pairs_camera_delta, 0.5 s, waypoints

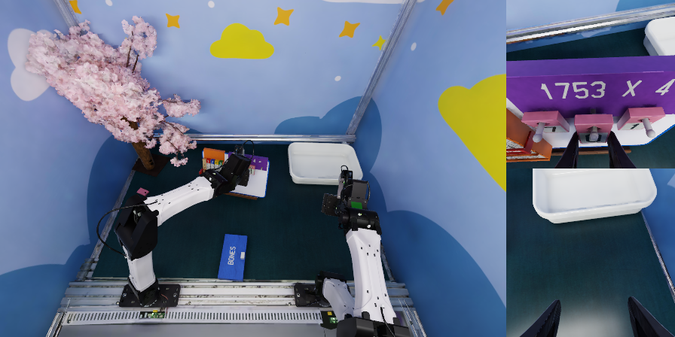R 299 123 783, 12 -3 99, 98 16 -12, 63. L -53 12 903, 17 -20 96, 97 19 -13, 27. Camera 894, 1 -63 -78

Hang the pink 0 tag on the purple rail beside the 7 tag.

R: position x=-1 y=+0 z=+0 rotation rx=+0.2 ry=+0.0 rz=+0.2 grip=+1 | L: position x=+2 y=-1 z=+2 rotation rx=+0.5 ry=+0.4 rz=-1.0 grip=-27
